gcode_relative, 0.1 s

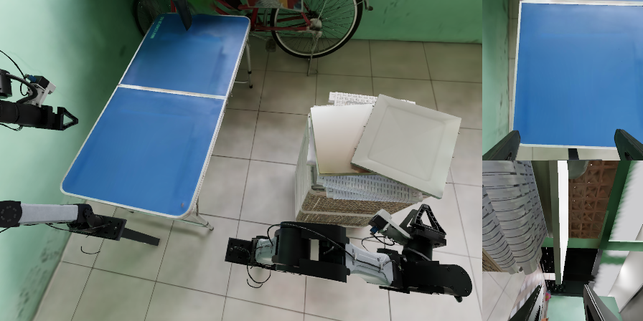R 162 -726 220, 97 -23 -7, 6 -3 100, 42. L 274 348 306, 48 -2 -88, 0 -100 2, 92. Camera -53 -341 864, 42 15 -90, 17 -98 -9

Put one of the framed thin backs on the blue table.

T1 G91 G1 X1.2 Y-1.6 Z-0.3 A0.1 B-0.1 C0.2 S42.8
